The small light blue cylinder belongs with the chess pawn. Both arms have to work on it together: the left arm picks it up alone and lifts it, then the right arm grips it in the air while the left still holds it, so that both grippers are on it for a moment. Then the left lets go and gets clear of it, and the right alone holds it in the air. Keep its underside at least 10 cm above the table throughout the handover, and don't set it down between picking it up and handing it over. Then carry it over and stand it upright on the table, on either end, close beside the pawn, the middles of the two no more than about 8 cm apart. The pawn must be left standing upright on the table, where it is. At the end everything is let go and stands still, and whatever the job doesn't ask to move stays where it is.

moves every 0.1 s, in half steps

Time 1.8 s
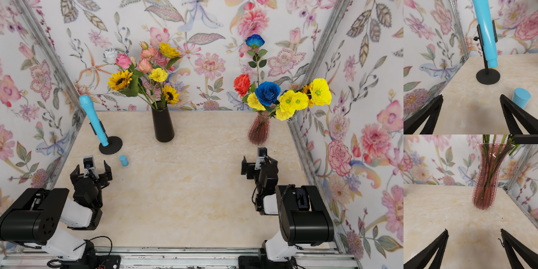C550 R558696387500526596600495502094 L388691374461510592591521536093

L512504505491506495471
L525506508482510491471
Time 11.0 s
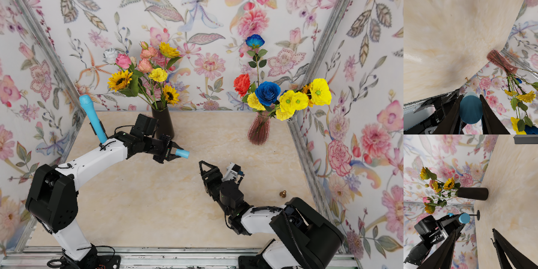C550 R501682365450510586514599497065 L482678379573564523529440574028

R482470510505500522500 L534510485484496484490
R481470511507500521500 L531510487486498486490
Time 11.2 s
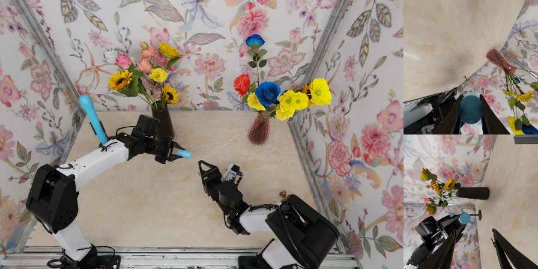C550 R500682366450509586511599496065 L484678378575562523526441576028

R482470512507500521500 L531512487486498486490
R481472511505500519500 L531512487487498487490
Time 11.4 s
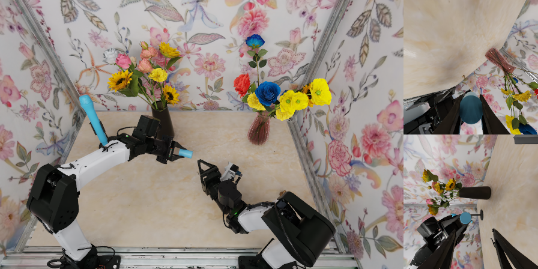C550 R499682366450507586508600496065 L485678378576561523524441577028

R486472509504500515500 L524514488490500490490
R491472505505500512500 L518512488491500492490
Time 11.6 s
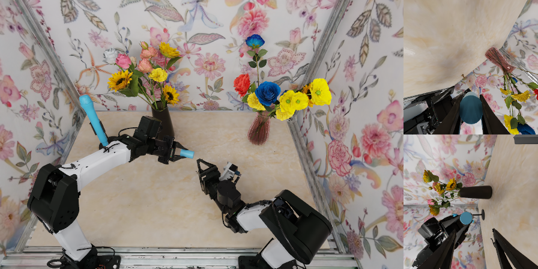C550 R498681367449506586505600496065 L486678378577560523522442578028

R493476504505502509500 L512512490493502495490
R494478502506502508500 L511514488492502496490
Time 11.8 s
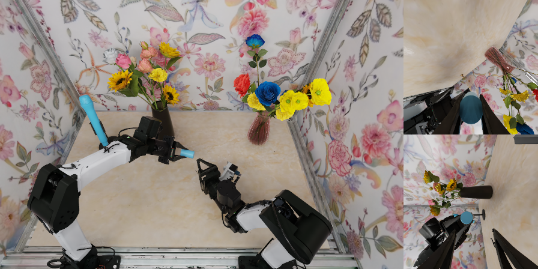C550 R498681367450505586504600496065 L486678378577559523521442578028

R495478504505502506500 L511512488493502498490
R497482505504500505500 L511512488495502497490
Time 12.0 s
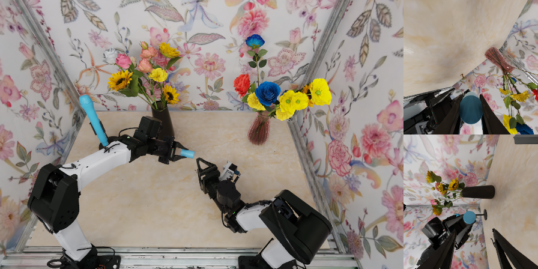C550 R497679367450503586503600498065 L487678378577559523521442579028

R498490504 L510512490495502497490
L506510492
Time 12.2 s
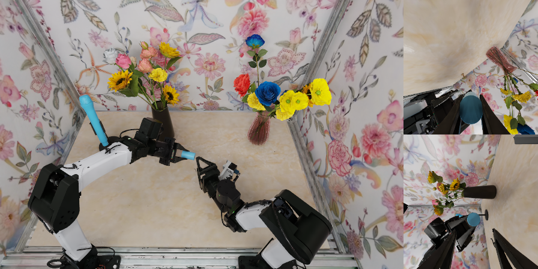C550 R497678367450503586502600498065 L487680377578559521521443580028

L503504497
hold
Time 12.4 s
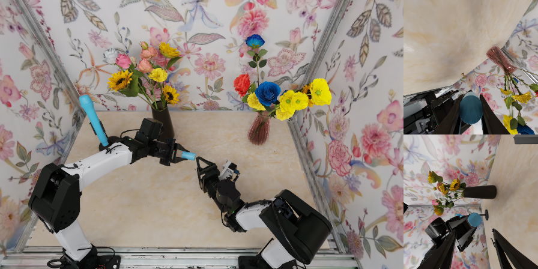C550 R497678367450502586502600498065 L488680377578559521521444580028

hold
hold
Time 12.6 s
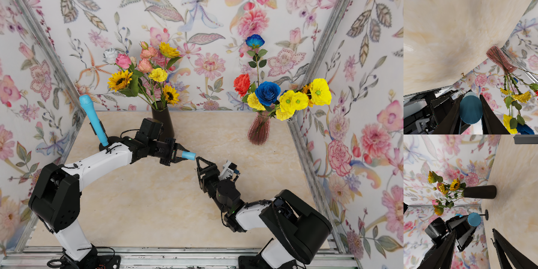C550 R497678367450502586502600498065 L488680377578558521521444580028

hold
R486502514
R476502528
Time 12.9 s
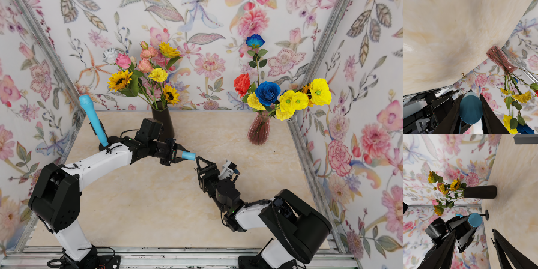C550 R496678368450502586502600498065 L488680377578559521521444580028

R470502535
R481504524
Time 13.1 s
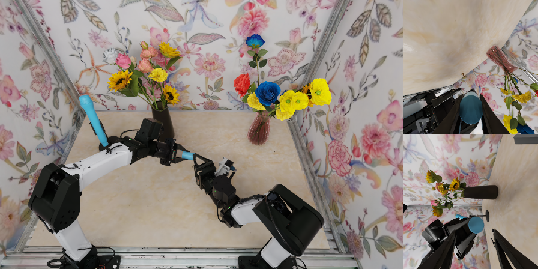C550 R494678371450502586502600498065 L488680377578559521521444580028

R486504517
R487506516
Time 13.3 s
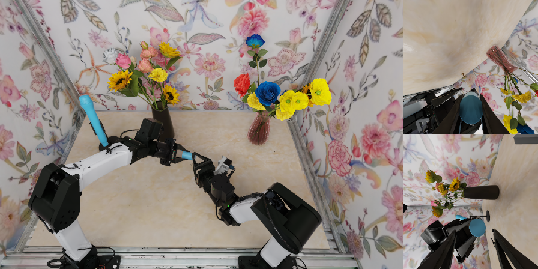C550 R493678372450502586501600499065 L488680377578559521521444580028

R485508520
R487506519
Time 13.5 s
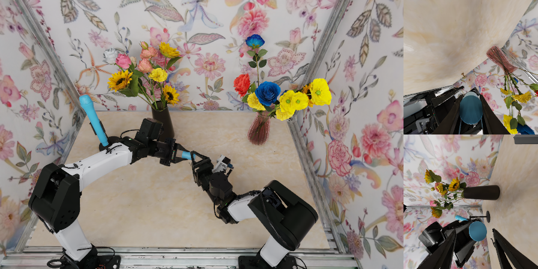C550 R492678374450502587501600499065 L488680377578559521521444580028

R487506516
R486506514
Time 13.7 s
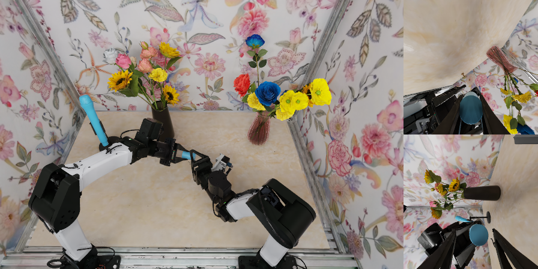C550 R491677375450501587501600499065 L488680377578559521521444580028

R486508514
R489512512
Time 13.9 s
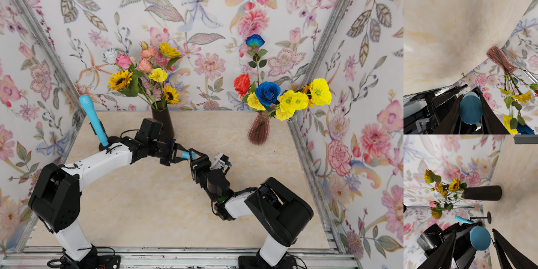C550 R490677376450501587501600499065 L488680377578559521521444580028

R492512506
R495512504
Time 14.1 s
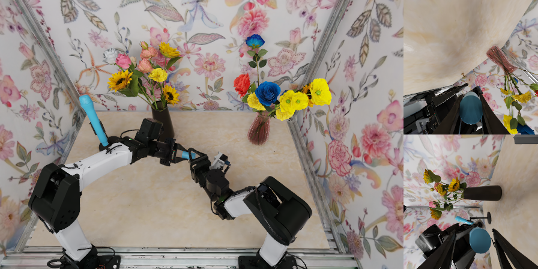C550 R489677377450501587501600499065 L488680377578559521521444580028

R497510503
R497510503
R498510501
R497510500
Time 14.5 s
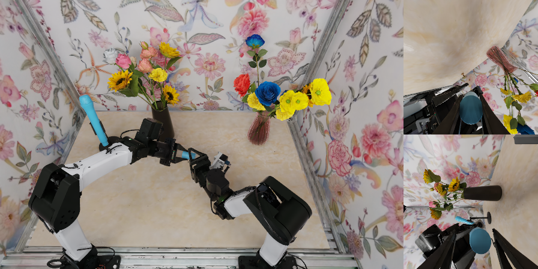C550 R489677377450501586501600499065 L488680377578559521521444580028

R497510500
R498508501
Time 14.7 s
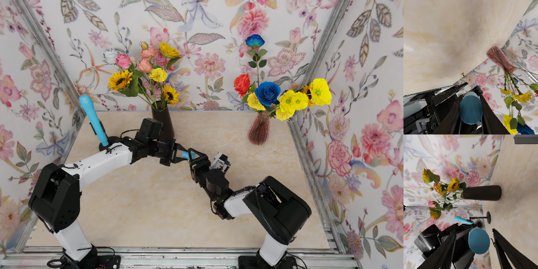C550 R489678377449502586501600499065 L488680377578559521521444580028

R498506501
hold
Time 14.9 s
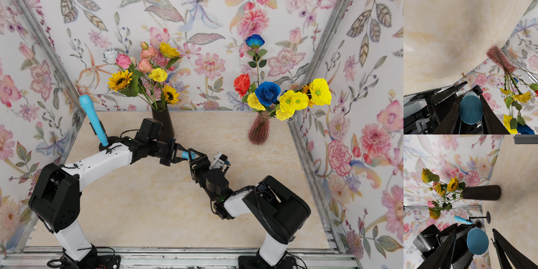C550 R489678377449502586502600498065 L488680377578559521521444580028

hold
hold
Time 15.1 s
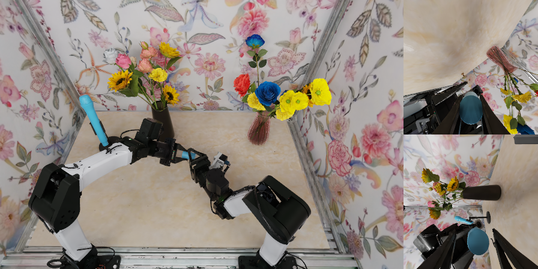C550 R489678377449502586502600499065 L488680377578559521521444580028

R500504500500502500460
R500502500500502500460
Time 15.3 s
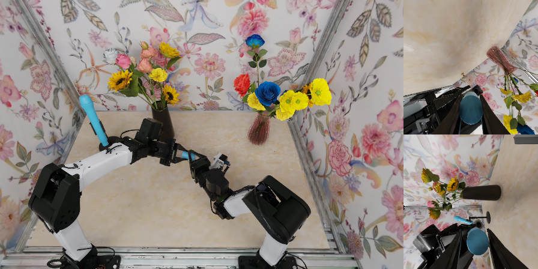C550 R489679377449503586502600498038 L488680377578559521521444580028

R500502500500502500460
R503496500503502500471
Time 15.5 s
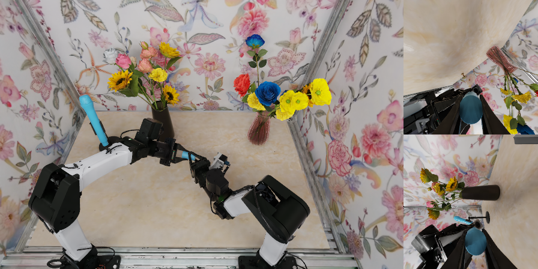C550 R489679377449503586502600498029 L488680377578559521521444580028

R503496500503500500472
R502496499501500502472
R502496499501500502472
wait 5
L500500500500502500532
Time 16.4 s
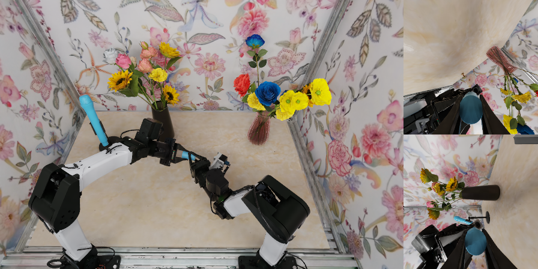C550 R489679377449503586502600498029 L488680377578559521521444580030

L500500500500502500532
L500498500500502500527
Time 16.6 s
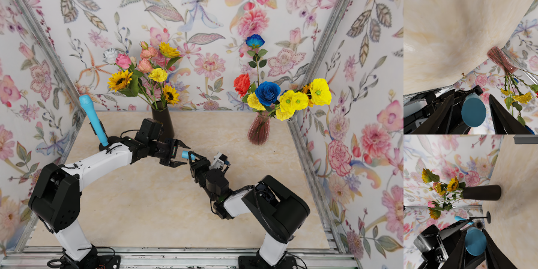C550 R489678377449502586501600499029 L488680376578559520521445581058

hold
R500506500 L503496503
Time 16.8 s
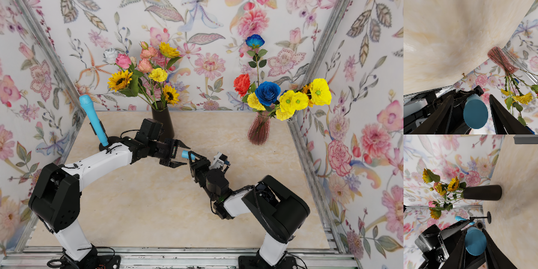C550 R489678377449501586501600499029 L487680376578559520521445581059

R500506500 L503494503
R500506500 L503494503
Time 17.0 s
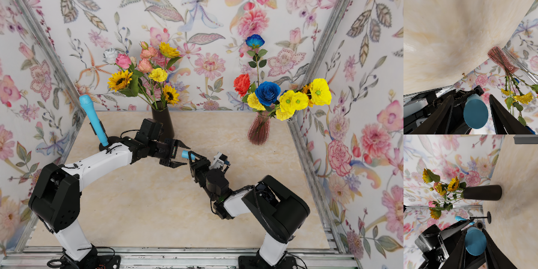C550 R489678377449501586501600499029 L488680376578559520522445580059

R521504493 L484488503
R539502488 L467482504
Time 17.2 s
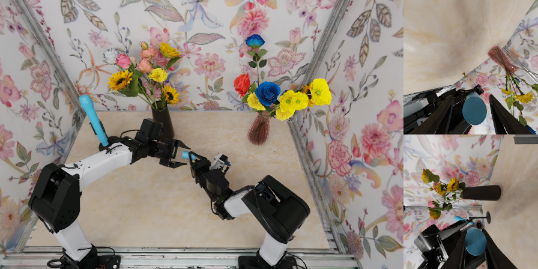C550 R491679376450503586502600498029 L487680376578559519522445580059

R564498480495502488490 L443474503
R573486478495500481490 L424464503
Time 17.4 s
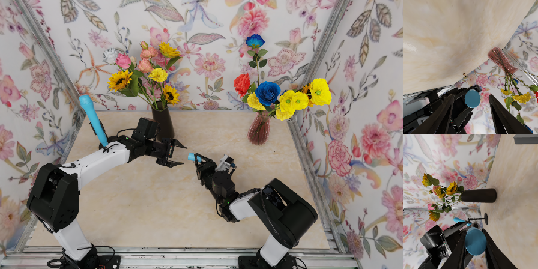C550 R497679375452504587503600497029 L483680377578559519522445581059

R575488474490500466490 L416458499
R575508472483498454490 L417460494
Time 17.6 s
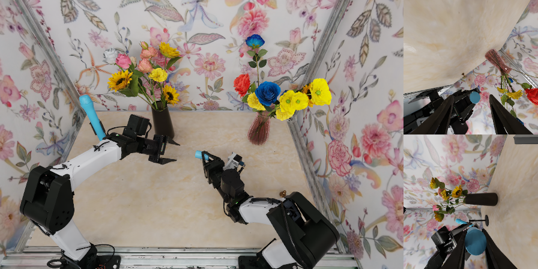C550 R504673374454504588507600499029 L476677378578559521520444581059

R574536467475498445490 L420466491
R574558464469498440490 L421470493
